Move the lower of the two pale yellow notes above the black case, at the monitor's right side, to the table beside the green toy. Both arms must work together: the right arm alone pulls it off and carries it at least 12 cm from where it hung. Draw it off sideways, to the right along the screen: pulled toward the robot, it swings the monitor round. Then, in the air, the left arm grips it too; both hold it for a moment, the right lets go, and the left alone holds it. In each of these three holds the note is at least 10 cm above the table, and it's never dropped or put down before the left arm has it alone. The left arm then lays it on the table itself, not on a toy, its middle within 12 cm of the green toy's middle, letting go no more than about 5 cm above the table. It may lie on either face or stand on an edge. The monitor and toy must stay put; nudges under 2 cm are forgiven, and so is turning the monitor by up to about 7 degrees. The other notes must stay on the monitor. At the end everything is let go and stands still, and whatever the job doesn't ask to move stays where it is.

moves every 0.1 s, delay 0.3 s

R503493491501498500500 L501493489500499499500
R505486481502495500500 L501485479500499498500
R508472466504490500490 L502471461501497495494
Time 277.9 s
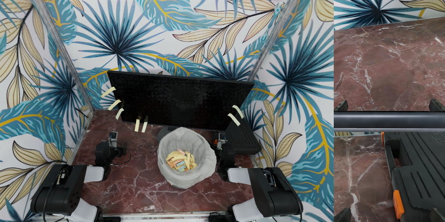C546 R584690367511539591599500488095 L434692367507540591599508489095

R511462457505487499490 L504460451502496493494
R508456458504483500485 L506455450500496490491
R503458461501480501490 L505457453497496488494
R498461471498478503485 L504460465493497485491
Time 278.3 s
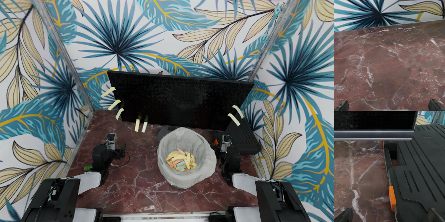C546 R589681359508533594600502491085 L435682358508535593599506490090

R495457480497477506490 L505457475491498483494
R492449487498476508485 L507450485492499481491
R492445489500476509489 L509446488493500479494
R491446490501477509486 L510445489494502478492
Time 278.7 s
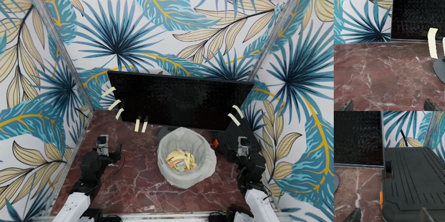C546 R596662350497525597600503502066 L437661347509527596600494492079

R491450491501478509491 L511439489497502478494
R489463492500482508491 L510447490498502480492
R489476493500486507495 L508461492497502484495
R489487494499489505500 L507475493496502487500
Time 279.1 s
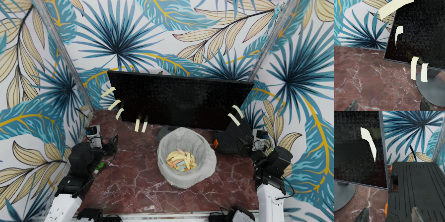C546 R599642348480520596598508518047 L439640345514526595597475492069

R492488495500492503500 L505483495496501490500
R495487497501494502500 L504485496497501492500
R497490497501495501500 L503483496499501493500
R497493498500497501500 L503482497501501494500
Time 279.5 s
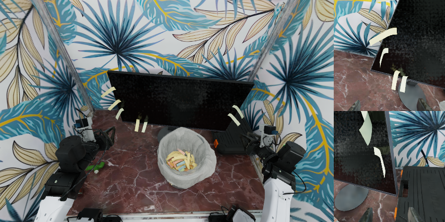C546 R598637347470519594595514527043 L441629343518523596593464491065

R498494498 L503483497501501495500
R497494498 L502483497501500496500
R497494499 L502483497501500496500
R498494499 L502482497502500496500
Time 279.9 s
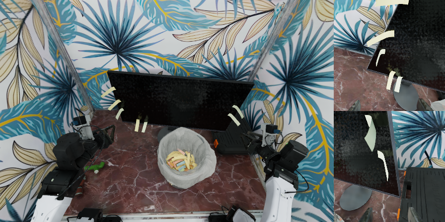C546 R597636347468519593594516530043 L442625343520524595590458492065

R498494499 L501484497502500496500
R498494499 L501487497502500497500
R498494499 L501490498
R498494499 L501491498
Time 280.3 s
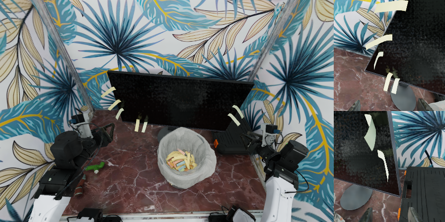C546 R597636347467519593594517530043 L442623343520524595589456492065

R498494499 L501491498
R498494499 L501491498
R499497499 L501491498
L501492498
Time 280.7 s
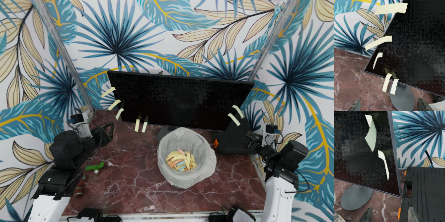C546 R597635347467519593594517530043 L442622343520523595589455492065

L501495498
L501498499
hold
hold
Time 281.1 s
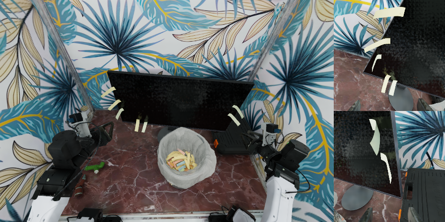C546 R597634347466518592594516531043 L442620342520522596589454492065

R499499506500496501500
R498497512499493502500
R495496520499490503500
R492495522499489503500
R489497519499490503500
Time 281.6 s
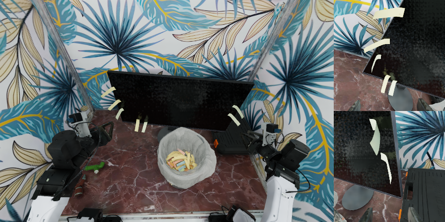C546 R597634347465518592593516532043 L442620342520522595588454492065

R488495516501493501494
R489497513502495501494
R490498513502497500500
R493498512
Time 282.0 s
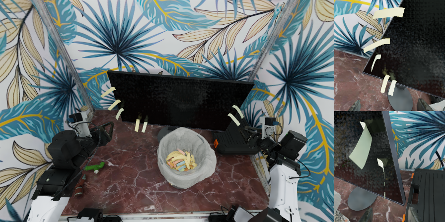C546 R596634354456520587589522540040 L442620342520522595588454492065

R496498510
R497498510
R497499511
R496500512
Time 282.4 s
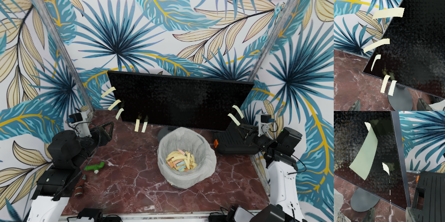C546 R593634357452519586587522544037 L442620342520522595588454492065

R498500511
R500499508
R501499506
R500498504
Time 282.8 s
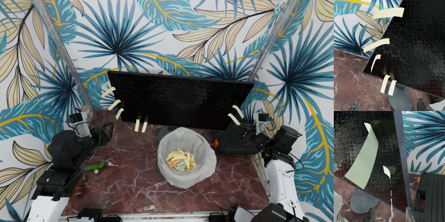C546 R592635359452519585587521545037 L442620342521522595588454492065

R500498504
R499498504
R499498504
R499498504
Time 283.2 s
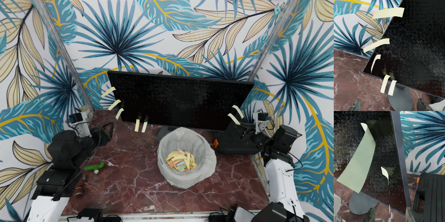C546 R592635360452519586587521544037 L442620342521522595588454492065

R499498504
R499498504
R500499503
R501500502
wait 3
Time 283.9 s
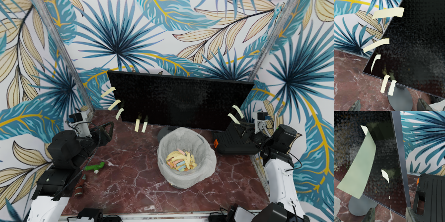C546 R592634360453518586588521543037 L442620342521522595588454492065

hold
R500501500499500501487
R499501500499500501487
R499501500499500501469
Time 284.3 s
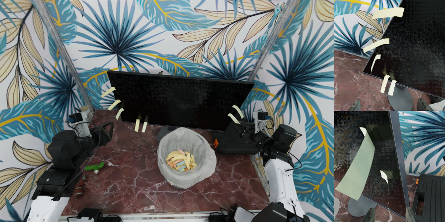C546 R592634361453518587588521543037 L442620342521522595588454492065

R499501500500499500475
R500501499500500500492
R502501500
R502501500
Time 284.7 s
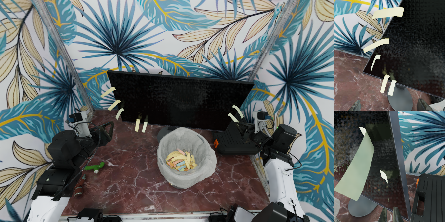C546 R591634360452518586587522544001 L442620342521522595588454492065

R502501500
R506502500
R510503499499503500500
R514504498499504500500
R517505497499504500500
R517505497499504500500
R519505497499505500500
R521505496499506499500
R523506496499507499500
